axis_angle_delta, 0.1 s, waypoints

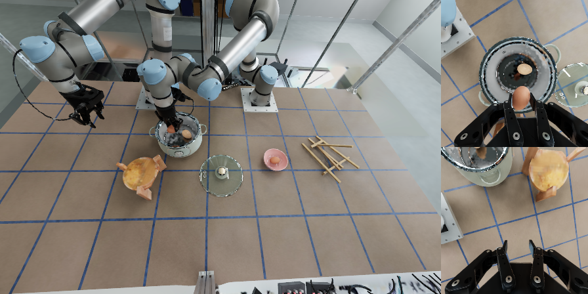R 402 -510 224, 10 -3 -99, 96 -26 10, 56. L 398 -179 183, 0 0 -100, 48 88 -1, 44. Camera 870 11 807, -50 6 -86, 3 100 6

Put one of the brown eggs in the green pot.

right position: 0.0 0.0 0.0; rotation: 0.59 -0.66 0.47 0.5; gripper: 5.6
left position: 0.0 0.0 -1.5; rotation: 0.52 -0.85 -0.01 0.3; gripper: 0.4
